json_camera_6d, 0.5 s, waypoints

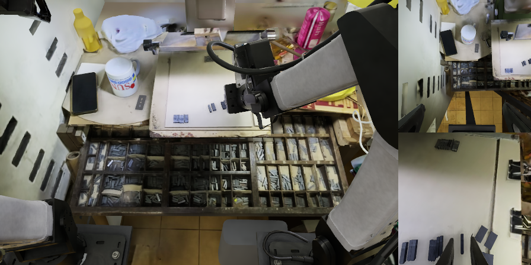R 97 -90 697, -12 -14 98, 98 -17 10, 17. L -274 -173 409, 3 9 99, 100 2 -4, 92. Camera 556, -2 -55 -83
{"right": {"position": [0.097, -0.090, 0.697], "rotation": [-0.157, -0.976, -0.153, 0.980, -0.173, 0.095], "gripper": 0.017}, "left": {"position": [-0.274, -0.173, 0.409], "rotation": [0.026, -0.995, 0.093, 0.999, 0.023, -0.036], "gripper": 0.092}}

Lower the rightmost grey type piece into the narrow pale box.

{"right": {"position": [0.097, -0.084, 0.703], "rotation": [-0.169, -0.977, -0.126, 0.978, -0.182, 0.097], "gripper": 0.016}, "left": {"position": [-0.274, -0.173, 0.409], "rotation": [0.026, -0.995, 0.093, 0.999, 0.023, -0.036], "gripper": 0.092}}
